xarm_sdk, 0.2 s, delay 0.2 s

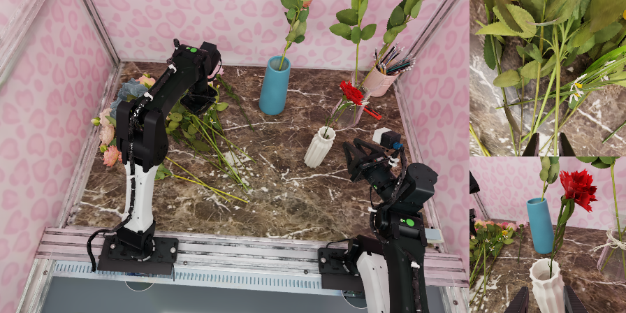R 257 -253 234, 89 44 -15, 42 -90 -14, 32. L 415 174 122, 6 7 -100, 79 -62 1, 18. Camera -122 28 871, 46 3 -89, 6 -100 0
right.set_servo_cartesian([256.6, -253.2, 233.7, -136.9, -78.5, -17.4])
right.set_gripper_position(298)
left.set_servo_cartesian([415.0, 174.3, 121.9, 179.4, -5.2, 51.8])
left.set_gripper_position(171)

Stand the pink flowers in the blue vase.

right.set_servo_cartesian([256.8, -253.3, 233.7, -137.0, -78.5, -17.4])
right.set_gripper_position(297)
left.set_servo_cartesian([420.0, 169.7, 99.1, 181.0, -5.7, 52.5])
left.set_gripper_position(165)
